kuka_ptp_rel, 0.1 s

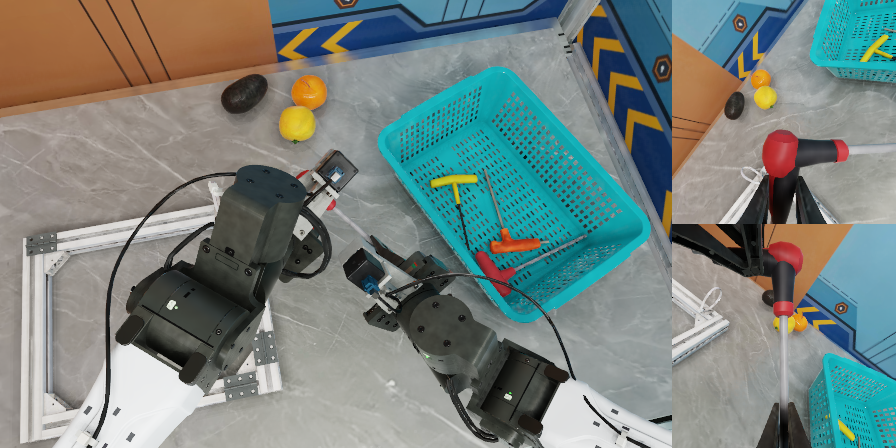R joints 44 76 38 16 26 -19, 336 -83 181, 90 27 -34, 40 -79 46, 6. L joints -41 100 91 -35 -11 24, 394 9 235, 67 -33 -67, -70 -59 -41, 20. Camera 160 7 774, 34 -8 -94, -20 -98 1

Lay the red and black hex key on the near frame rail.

R: PTP_REL {A1 0.20, A2 -0.09, A3 -0.02, A4 -0.41, A5 0.18, A6 0.08}
R: GRIP(0.0)
L: GRIP(0.0)
